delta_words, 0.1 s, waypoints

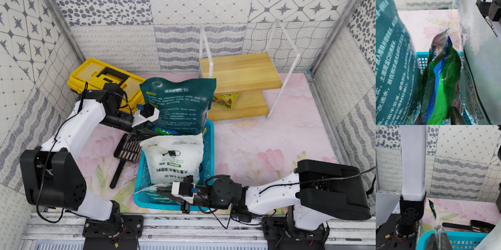R -94 643 193, -99 -3 12, 12 -16 98, 8. L -112 627 379, 86 50 -8, -9 0 -100, 26. Camera 842, -2 84 55, 100 3 0

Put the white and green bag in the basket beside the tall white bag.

R right 3 down 29 near 3 tipnear 2 ccw 1 tipright 5 close 8 L right 0 ccw 1 close 5
